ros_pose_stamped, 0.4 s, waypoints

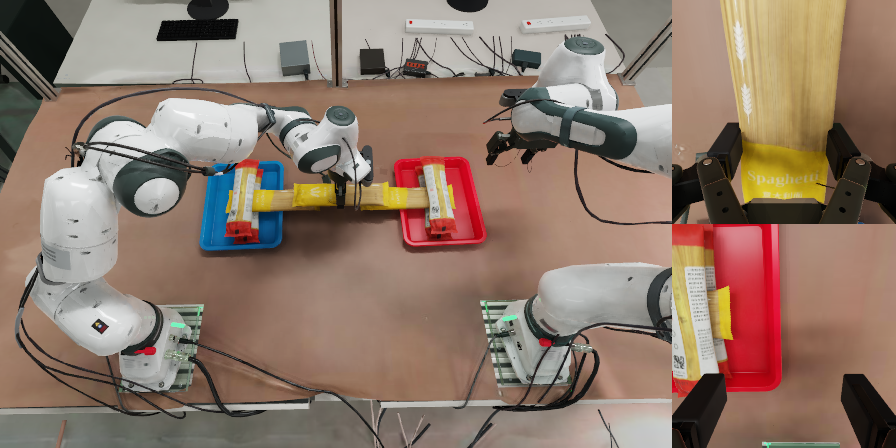R 402 -465 245, 0 0 -100, 0 -100 0, 82. L 411 -2 76, 0 0 -100, -100 2 0, 69. Camera -184 5 1073, 44 1 -90, -2 -100 -2
right_pose: {position: {x: 0.4024, y: -0.4652, z: 0.2449}, orientation: {x: -1.000, y: -0.002, z: -0.002, w: 0.001}}
right_gripper: {position: 0.0824}
left_pose: {position: {x: 0.4111, y: -0.0019, z: 0.0755}, orientation: {x: -0.699, y: 0.716, z: 0.001, w: 0.002}}
left_gripper: {position: 0.0688}

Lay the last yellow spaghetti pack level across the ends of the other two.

right_pose: {position: {x: 0.4024, y: -0.4653, z: 0.2447}, orientation: {x: -1.000, y: -0.002, z: -0.001, w: 0.000}}
right_gripper: {position: 0.0826}
left_pose: {position: {x: 0.4099, y: -0.0004, z: 0.0755}, orientation: {x: -0.699, y: 0.715, z: -0.001, w: 0.002}}
left_gripper: {position: 0.0825}
